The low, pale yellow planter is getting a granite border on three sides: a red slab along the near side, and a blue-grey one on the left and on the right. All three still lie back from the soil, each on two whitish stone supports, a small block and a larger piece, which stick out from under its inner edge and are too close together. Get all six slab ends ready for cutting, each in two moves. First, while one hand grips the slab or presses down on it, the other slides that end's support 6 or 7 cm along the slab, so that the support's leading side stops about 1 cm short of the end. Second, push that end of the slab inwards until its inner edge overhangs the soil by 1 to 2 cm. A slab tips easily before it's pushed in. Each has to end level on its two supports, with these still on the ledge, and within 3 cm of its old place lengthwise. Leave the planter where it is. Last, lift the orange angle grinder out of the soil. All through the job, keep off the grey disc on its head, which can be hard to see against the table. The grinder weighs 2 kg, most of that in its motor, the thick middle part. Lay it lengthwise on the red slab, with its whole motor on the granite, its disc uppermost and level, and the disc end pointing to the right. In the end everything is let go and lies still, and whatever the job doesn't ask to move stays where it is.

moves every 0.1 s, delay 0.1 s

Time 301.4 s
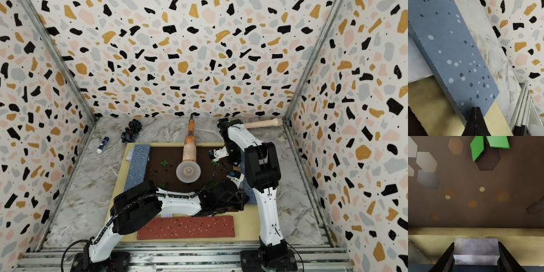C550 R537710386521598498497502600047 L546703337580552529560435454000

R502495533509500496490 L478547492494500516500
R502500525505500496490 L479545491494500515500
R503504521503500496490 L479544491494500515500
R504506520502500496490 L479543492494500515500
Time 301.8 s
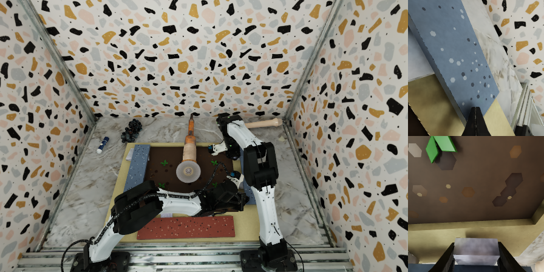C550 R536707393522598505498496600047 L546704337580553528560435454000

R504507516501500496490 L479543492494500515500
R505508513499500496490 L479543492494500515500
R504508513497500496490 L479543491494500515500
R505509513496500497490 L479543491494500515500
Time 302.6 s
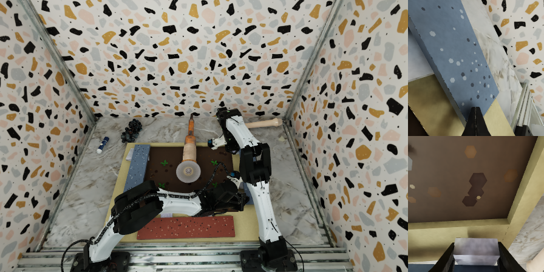C550 R536706401522597504498496600047 L547704337580553528560435454000

R504510499497500497490 L479543491494500515500
R504510499497500497490 L479543491494500515500
R504509499498500497490 L479543492494500515500
R504507499498500497490 L478544491494500516500
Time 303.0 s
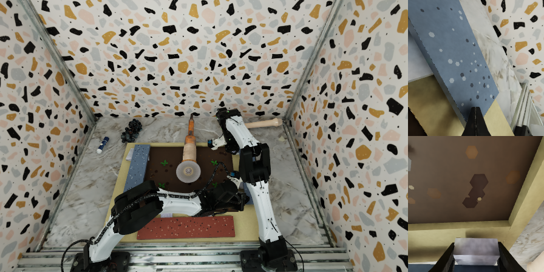C550 R536707401523597503498497600047 L547703337580552529559434453000

R503503499 L478545491494500516500
R502502499 L478545491494500516500
L477545491494500516500
L477546491494500517500
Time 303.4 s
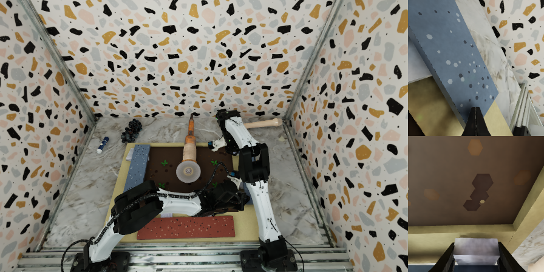C550 R537709401525597502497499600047 L547703337581552529559434453000

L477546491494500517500
R500501500499500503490 L477546491494500517500
R500503500498500506490 L477546491494500516500
R499503500498500506528 L477546492494500516500
R499503500498500505528 L477546492494500517500
R496503500498500504519 L476547491493500517500
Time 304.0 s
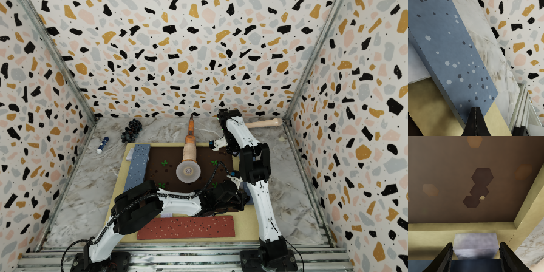C550 R538708401524597501498499600063 L547702337581551529558434453000

R492506499498499504500 L477547490493500517500
R492508498498499504500 L477547490493500517500
R492510497498499504500 L477547490493500517500
R492499499500499504500 L480538492495500514500
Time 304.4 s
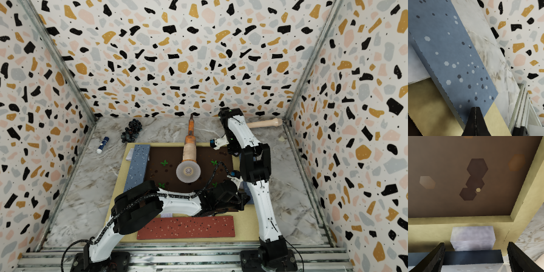C550 R539707401523597501499499600073 L547702337581551529558434453000

R492487502504499503500 L484529494496500511500
R494472504508501503500 L489517496497500508500
R495460504511504503500 L494506498499500504500
R499454498512517505500 L485495498499500503500
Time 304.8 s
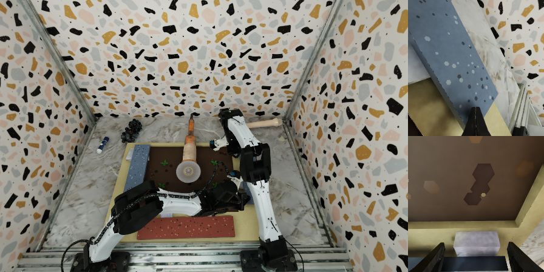C550 R539708400522597500499501600073 L547702337581551529558434453000

R502451494513529507500 L476484499500500502500
R507457486511538508507 L470475502504507505514
R509467480509543509507 L469465506509513507511
R513474477507547510507 L478454515516521509525
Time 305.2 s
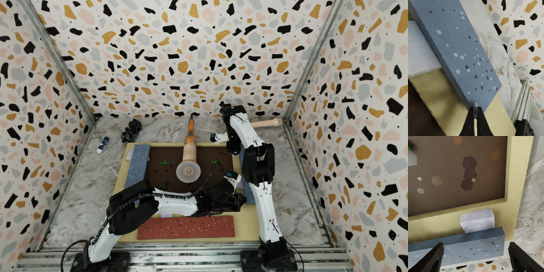C550 R539699397519598502526493596079 L540703337578557526561438451012

R514477477508548510500 L487440518521528508516
R512478479510548510505 L494437521525534508525
R510480481511548510500 L497438523527538508517
R509482485513548511505 L493456524527539509526
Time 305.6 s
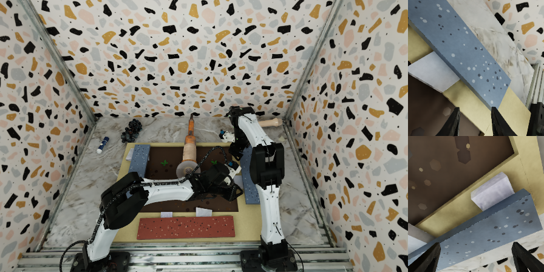C550 R545698389514599496561495579084 L537696345576562518555453431040

R508485487513549511500 L489478523526539512518
R509488488513549510505 L487507518524539515526
R508490490513549510500 L486525513523540517518
R506492492513545509500 L488524507521537515521
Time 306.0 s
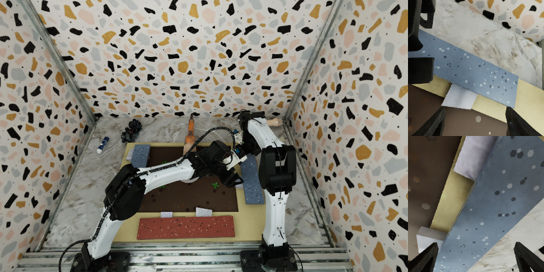C550 R550698381507600495590496544090 L535691356573568509531478408074

R505492495513542509500 L491515506520534511512
R501490502512529507500 L495498501515525505506
R498487508511518505500 L498486499510516501500
R496486511510510504500 L500480498506510498500
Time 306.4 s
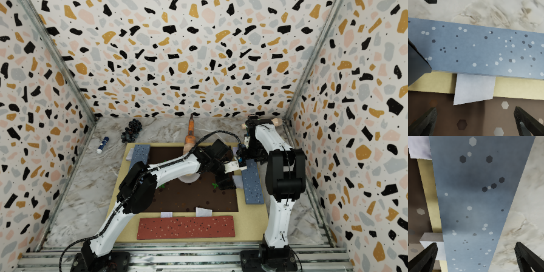C550 R553699376501600497599499510090 L532702359563578500506495400090

R496486510509506503500 L502477500504506496500
R497486508508504503500 L504477501503504495500
R497486507507504502500 L504478501502503495500
R498487505506503502500 L504479501502502495500
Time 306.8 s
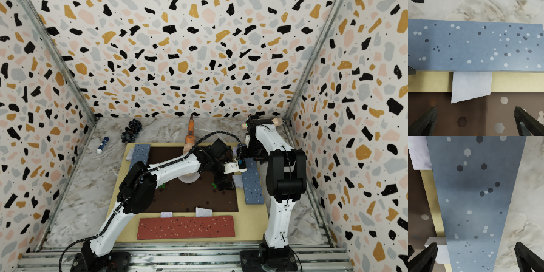C550 R552699378500600501600500505090 L532702358562579498501497400090

R499492504504502501500 L502481502502501496500
R500498502 L501485501501500497500
L501486501
R501502500 L501486501
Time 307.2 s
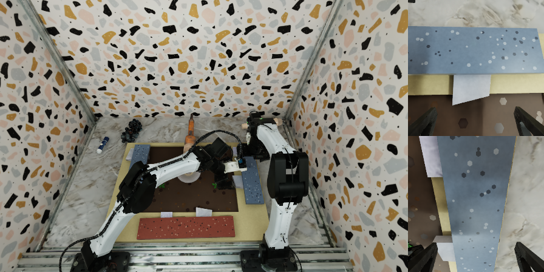C550 R552695379499600506600501503090 L532701358563578497499497400090

L501487501
L501489501
L501494501
hold
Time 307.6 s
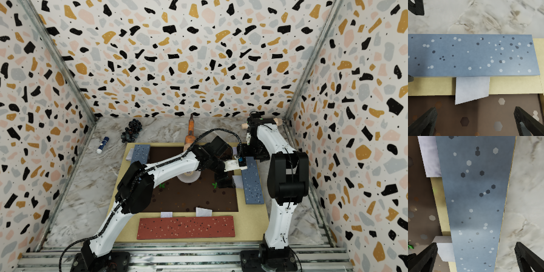C550 R552696379498600506600501502090 L532697358565576498499499400090

L500503500
L500503500
L500503500
L500503500
L500503500
L500503500
L500503500
L500503500
L500503500
L500503500
R500509500 L508510500
R499515500 L515517500
R499516500 L515518500
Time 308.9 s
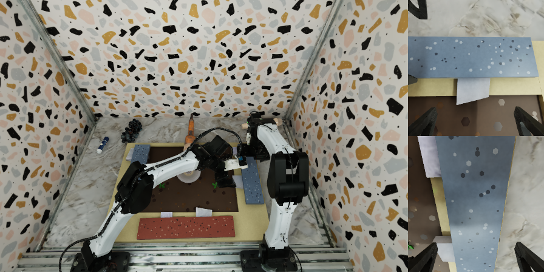C550 R552696379498600506600501502090 L534695360566575500500500400090

R499519500 L512530500
R499520501 L511536497499500503500
R499521501 L512534497
R499519500 L511528498
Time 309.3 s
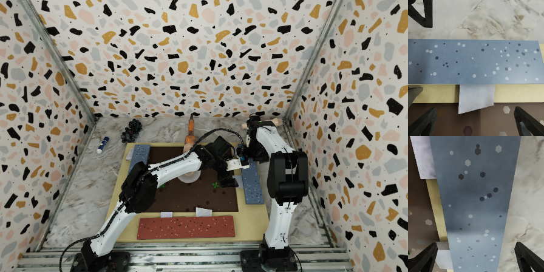C550 R552700379498600506600501502090 L536700360566575499500498400090

R499517501 L510524500
R499515500 L508521501
R499515500 L508522501
R500515499 L507524500
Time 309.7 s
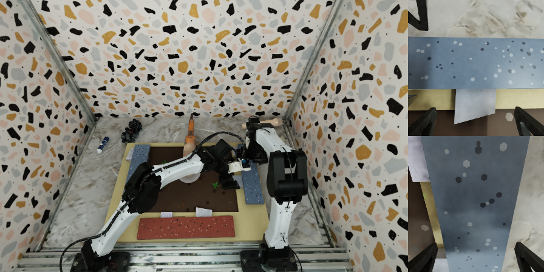C550 R552703379498600507600501502090 L537703360566575499500498400090

R500516499 L506526500
R500515498 L506526499
R499512498 L505522499
R499510498 L504520499
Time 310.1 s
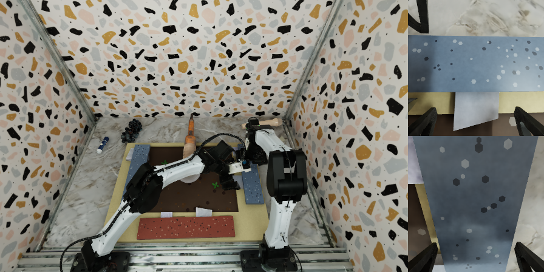C550 R552705379498600507600501502090 L538705360566575499500498400090

R500508498 L504518499
R500508498 L503517499
R500508497 L503518499
R500507498 L503518499
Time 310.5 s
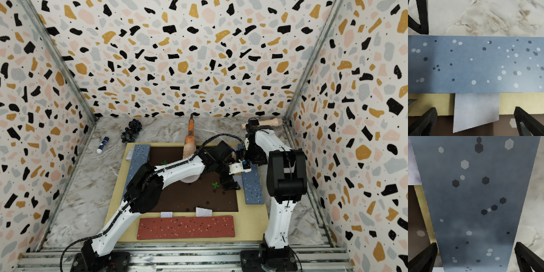C550 R552706379498600507600501502090 L539705360566575499500499400090

R499505498 L502516498
R499502500 L501510499
L501503501
L500499502
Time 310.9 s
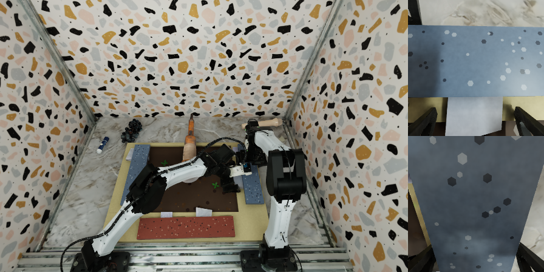C550 R552707379499600505600501502090 L539710359565576499500499400090

hold
hold
hold
R501499500500499500492 L499499500500500500492
R501499500500499500492 L499499500500500500492
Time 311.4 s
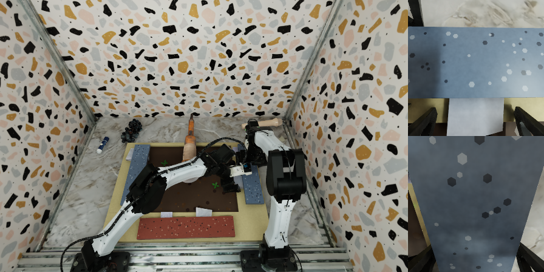C550 R552707379499600505600501502089 L539710359565576500500499400088

R500499500500500500485 L499499500500500500485
R500499500500500500485 L499499500500500500485
R500499500500500500485 L499499500500500500485
R500499500500500500485 L500499500500500500485
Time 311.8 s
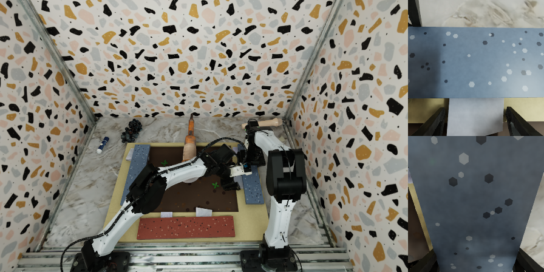C550 R552707379498600505600502502076 L539710359565576500500499400066

R500499500500500500492 L499500499500500500485
R500499500500500500492 L500499500500500500485
R500499500500500500492 L500499500500500500485
L500499500500500500492
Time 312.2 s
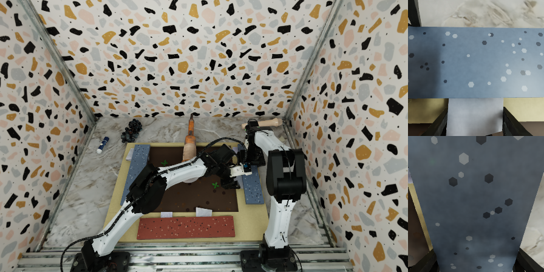C550 R552707379498600505600502502076 L539710359565576499500499400057

L500500500500500500492
R500494500496500500490 L499497500497500500492
R500489499492500500490 L500495499494500500490
R500489500494500500490 L500495498494500500490
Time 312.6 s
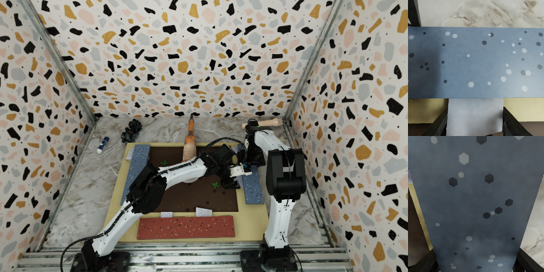C550 R552707379498600501600502503076 L539710359564576499500499400057

R500490499497500500490 L501496497495501500490
R500491498 L501497496495501499490
R500491498 L502497497496502499490
R500491498 L502497492496502498490
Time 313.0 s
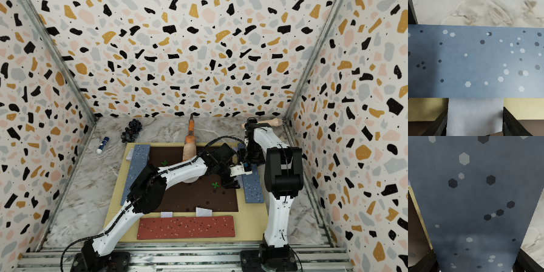C550 R552707380498600500600502503076 L539709359563577498501497400057

R500491498 L502497486496501498490
R500492498 L502498480497501498490
R500492498 L501498475497501498490
R500492499 L500496472
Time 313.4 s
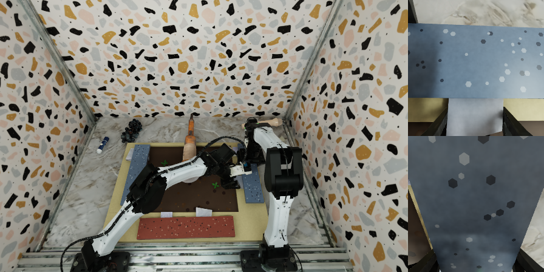C550 R552707379498600499600502503076 L539710359565576498502497400057

R500493500 L500496467497501501490
R500494501 L501496470497502502490
R500495502 L501497471498502501490
R500495503 L500497474499502501490
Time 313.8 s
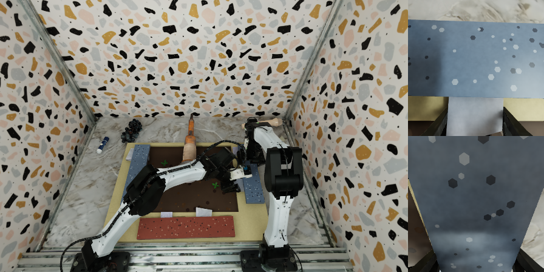C550 R552706378498600497600502503076 L539710354565576499502497400057

R500496503 L499497474
R500496503 L500497477499502501490
R500496502 L500497477500502501490
R500496502 L500497476501502501490
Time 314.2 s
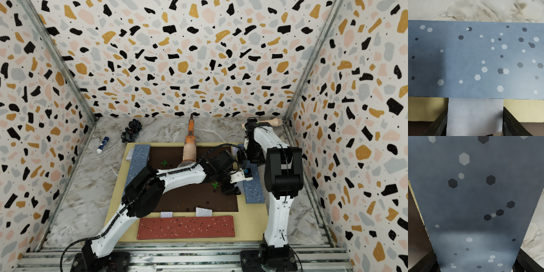C550 R552706378498600498600502503076 L539710352565576500503498400057

R500496502 L500497474501503501490
R500496502 L500497476500503502490
R500496502 L500497480
R500497502 L500497484
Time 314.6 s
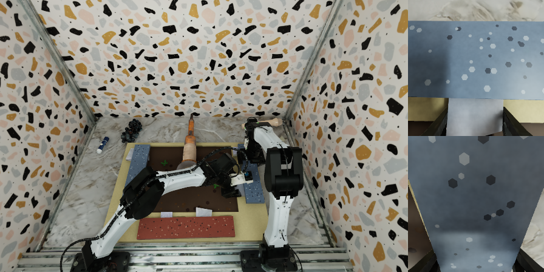C550 R552706378498600498600502503076 L539710350565576502502500400057

R500497502 L499497484
R500498501 L499497485
L499496485
L499497486
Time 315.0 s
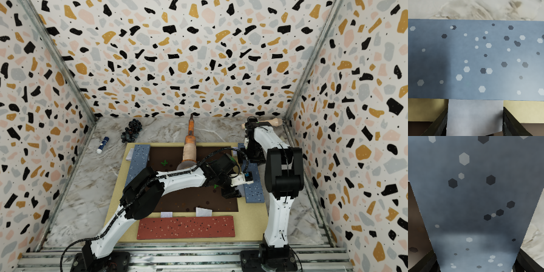C550 R552705379498600499600502503076 L540710349565576501502500400057

L499497488
L499497491
L498497494
L498497496
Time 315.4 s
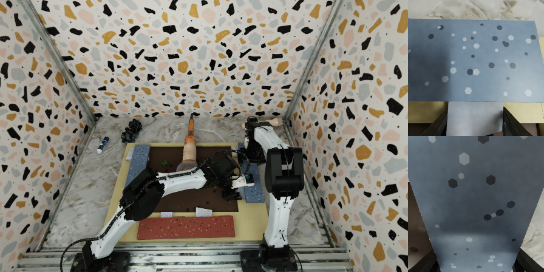C550 R552705379498600500600502503076 L540710346564577500501499400057

L498497498
L499497500
L500497501
L500497501
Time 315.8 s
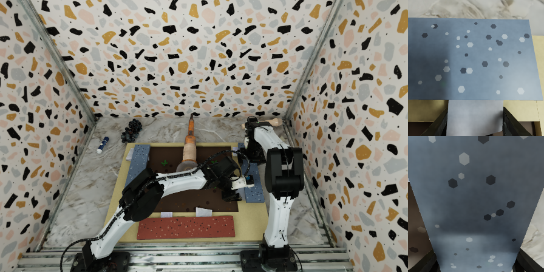C550 R552705379498600500600502503076 L539710345564577500501499400057

L500497501
L500497501
L500498502
L501498502
L501498502
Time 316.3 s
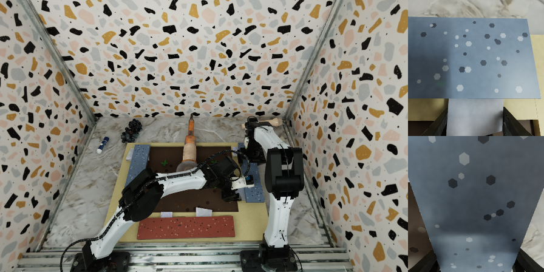C550 R552705379498600500600502503076 L539710345563577499500499400057

L501498502
L501498502
L501498502
L501498502
L502498502
L502498502
L502498502
L502498502
R500502500501500500490 L502500502
R500505501502500500490 L502503502
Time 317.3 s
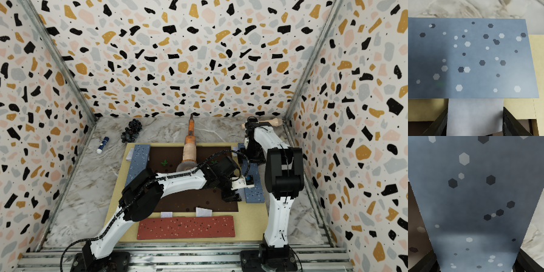C550 R552705379498600499600502503076 L539710345564577499500498400057

R500506501503500500490 L502503502
R500505503505500500490 L502503502
R500504504506500500490 L502503502
R500506505506500500490 L502503502
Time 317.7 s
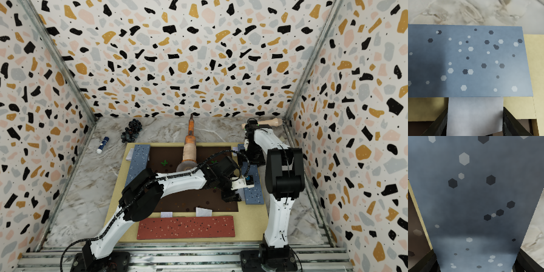C550 R552707378498600502600502503076 L539710345563577499500498400057

R500508505504500500519 L502503502501499499535
R500510504502500500519 L502503502501499499535
R500511504501500500514 L501504501500499499522
R500515503 L497506500
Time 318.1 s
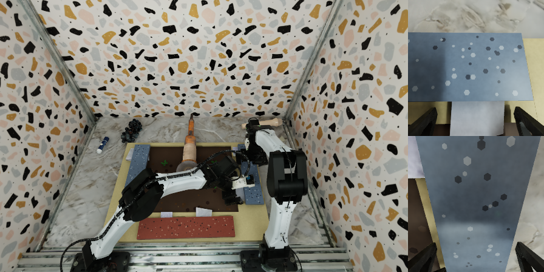C550 R552704379498600507600502503093 L541708346566575500499501400090

R500519502 L496508499
R500519501 L496506498
R500507500 L495494498
R500494499 L493483499
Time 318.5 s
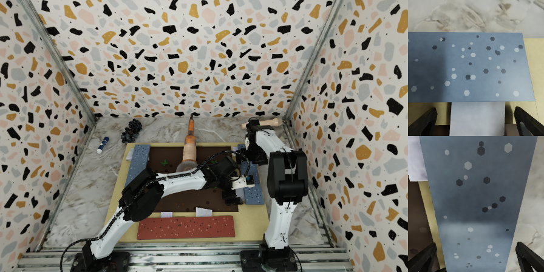C550 R552704379498600508600502503093 L540709345566575500500500400090

R501478497497500500500 L483464494499499503500
R503465495 L475445489500500503500
R506469490497500502492 L467446483500500504500
R510477484497500504492 L462458479500499506500
